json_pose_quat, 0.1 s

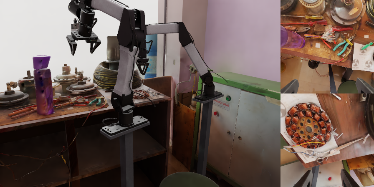R 297 -42 137, -5 -1 -100, 86 -52 -4, 48. L 270 352 295, 44 0 -90, -1 -100 0, 92. Camera -695 824 413, 73 -62 -30, -65 -76 0
{"right": {"position": [0.297, -0.042, 0.137], "rotation": [0.008, -0.870, -0.492, 0.022], "gripper": 0.048}, "left": {"position": [0.270, 0.352, 0.295], "rotation": [0.002, 0.974, -0.003, 0.226], "gripper": 0.092}}

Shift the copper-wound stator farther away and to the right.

{"right": {"position": [0.300, -0.046, 0.150], "rotation": [0.001, -0.870, -0.492, 0.005]}}
